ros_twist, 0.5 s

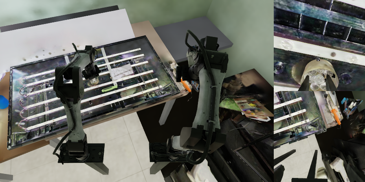R 273 -274 296, 43 0 -90, 2 -100 1, 92. L 458 230 30, 13 5 -99, 53 -85 3, 24. Camera -171 -22 881, 53 -3 -85, -1 -100 2

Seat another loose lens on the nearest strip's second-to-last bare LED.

right_twist: {linear: {x: 0.000, y: 0.000, z: 0.000}, angular: {x: 0.00, y: 0.00, z: 0.00}}
right_gripper: {position: 0.092}
left_twist: {linear: {x: 0.001, y: 0.000, z: 0.000}, angular: {x: 0.00, y: 0.00, z: 0.00}}
left_gripper: {position: 0.024}
